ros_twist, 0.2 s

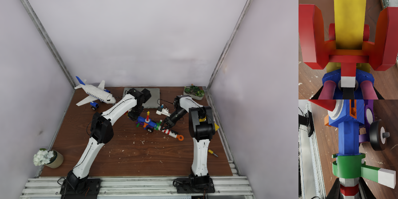R 311 -147 78, -34 69 -64, 67 -30 -68, 28. L 397 35 79, 13 16 -98, 89 -45 4, 52. Camera -120 -53 896, 63 -1 -78, -1 -100 1

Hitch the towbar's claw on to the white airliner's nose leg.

right_twist: {linear: {x: 0.003, y: 0.019, z: 0.004}, angular: {x: 0.00, y: 0.00, z: 0.00}}
right_gripper: {position: 0.014}
left_twist: {linear: {x: 0.004, y: 0.013, z: 0.002}, angular: {x: 0.00, y: 0.00, z: 0.00}}
left_gripper: {position: 0.041}
